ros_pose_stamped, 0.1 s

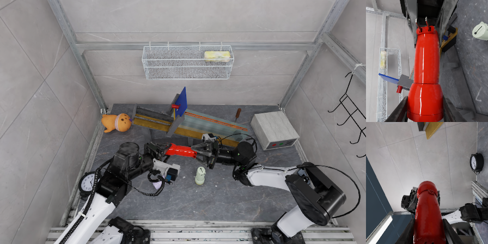R 255 31 265, 10 99 14, -22 16 -96, 36. L 250 126 284, 65 -67 -35, -37 13 -92, 45. Camera -114 72 896, 63 0 -77, -1 -100 0
right_pose: {position: {x: 0.2551, y: 0.0314, z: 0.2653}, orientation: {x: -0.647, y: 0.111, z: 0.052, w: 0.752}}
right_gripper: {position: 0.0361}
left_pose: {position: {x: 0.2505, y: 0.1257, z: 0.2845}, orientation: {x: -0.374, y: 0.733, z: -0.543, w: 0.167}}
left_gripper: {position: 0.0446}

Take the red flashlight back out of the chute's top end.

right_pose: {position: {x: 0.2515, y: 0.0324, z: 0.2651}, orientation: {x: -0.646, y: 0.100, z: 0.053, w: 0.755}}
right_gripper: {position: 0.0000}
left_pose: {position: {x: 0.2499, y: 0.1255, z: 0.2840}, orientation: {x: -0.375, y: 0.733, z: -0.544, w: 0.164}}
left_gripper: {position: 0.0000}
